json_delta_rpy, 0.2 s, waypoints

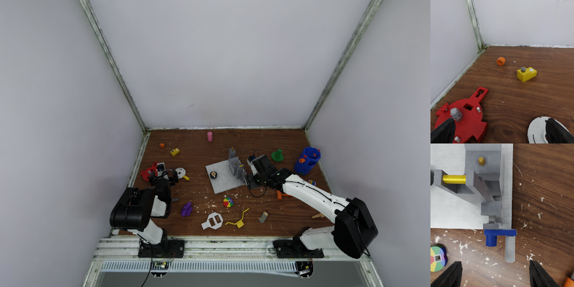R 289 -125 119, 46 20 -86, 32 -95 -4, 71. L 353 346 98, 94 28 -21, 26 -96 -10, 94. Camera -130 49 910, 64 2 -77, 0 -100 -2

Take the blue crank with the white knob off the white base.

{"right": {"position": {"x": 12.1, "y": 0.4, "z": -26.1}, "rotation": {"roll": -0.1, "pitch": 0.3, "yaw": -0.1}}}
